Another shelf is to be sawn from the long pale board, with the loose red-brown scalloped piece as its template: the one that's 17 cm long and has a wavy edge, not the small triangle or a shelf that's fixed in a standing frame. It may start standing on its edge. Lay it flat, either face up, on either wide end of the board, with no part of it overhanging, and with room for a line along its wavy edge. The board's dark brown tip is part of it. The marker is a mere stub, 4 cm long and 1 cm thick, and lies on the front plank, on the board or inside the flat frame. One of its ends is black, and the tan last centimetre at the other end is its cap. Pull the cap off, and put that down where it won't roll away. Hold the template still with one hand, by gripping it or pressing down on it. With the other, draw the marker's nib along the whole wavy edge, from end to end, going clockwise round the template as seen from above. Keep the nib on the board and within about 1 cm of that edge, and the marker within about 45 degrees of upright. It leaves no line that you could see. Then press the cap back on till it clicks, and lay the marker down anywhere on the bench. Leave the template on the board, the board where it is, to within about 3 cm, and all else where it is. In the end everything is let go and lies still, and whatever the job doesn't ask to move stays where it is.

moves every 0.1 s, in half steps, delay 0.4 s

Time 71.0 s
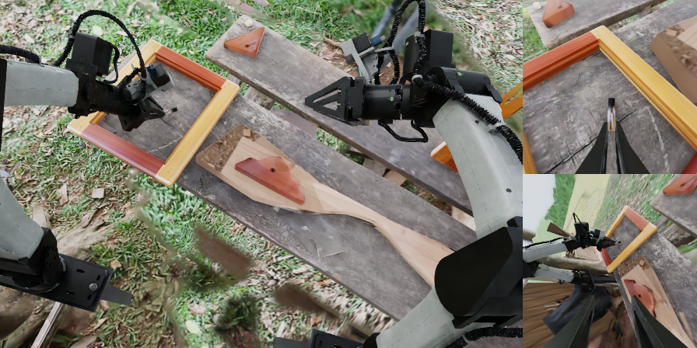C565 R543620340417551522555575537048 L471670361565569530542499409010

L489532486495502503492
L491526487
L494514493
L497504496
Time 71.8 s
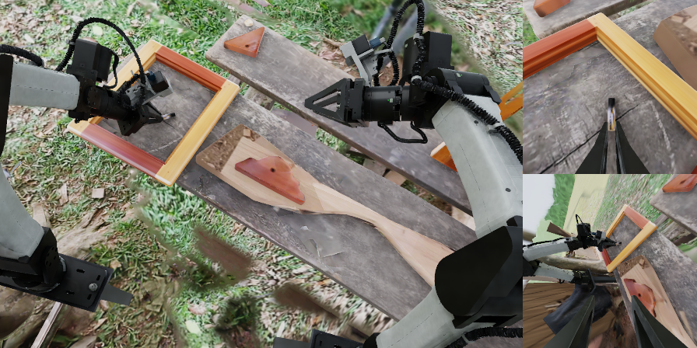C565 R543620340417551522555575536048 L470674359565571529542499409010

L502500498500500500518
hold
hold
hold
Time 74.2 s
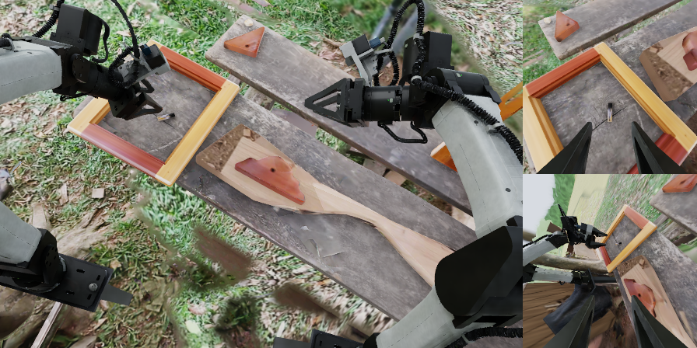C565 R543620340417551522555575537048 L470655359564571529542499409050

hold
hold
hold
hold
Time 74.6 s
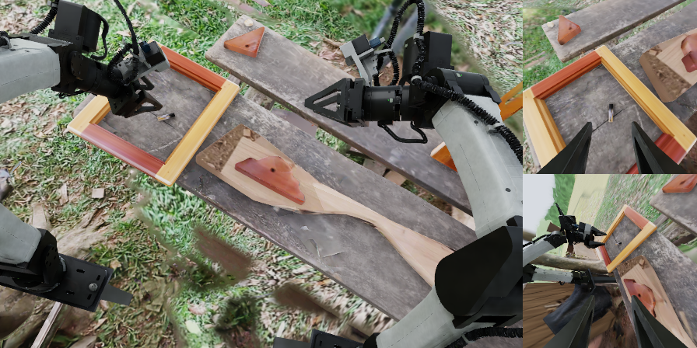C565 R543620340417551522555575537048 L470655360564571529542499409050

hold
hold
hold
hold
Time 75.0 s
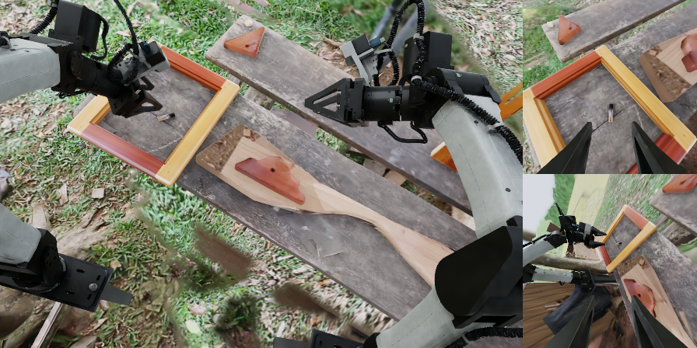C565 R543620340417551522555575537048 L470655360565571529542499409050

hold
hold
hold
hold
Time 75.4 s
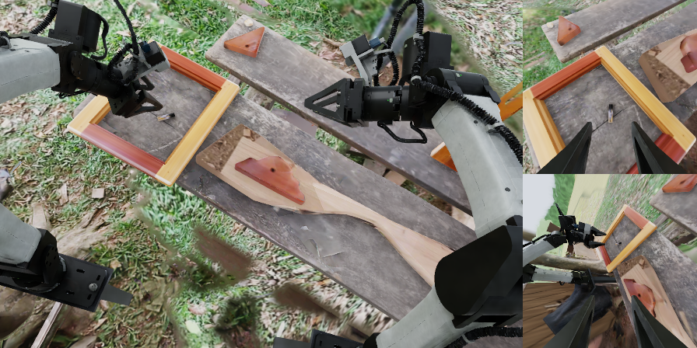C565 R543620340417551522555575536048 L470655359565571528541499409050

done
